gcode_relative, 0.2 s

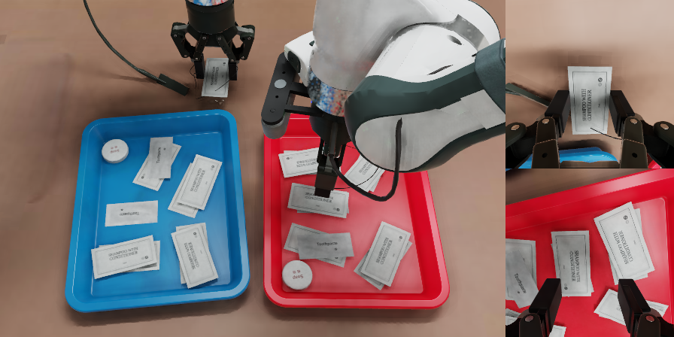R 371 -113 64, -1 -1 -100, 97 -24 -1, 57. L 603 66 34, 1 1 -100, -6 -100 -1, 46. Camera -3 -5 702, 51 1 -86, 0 -100 -1

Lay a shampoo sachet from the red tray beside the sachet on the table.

T1 G91 G1 X-0.2 Y-0.5 Z-6.8 A-0.2 B0.2 C0.2 S57.6
T2 G91 G1 X0.2 Y-0.5 Z0.3 A0.1 B0.0 C-0.1 S35.4
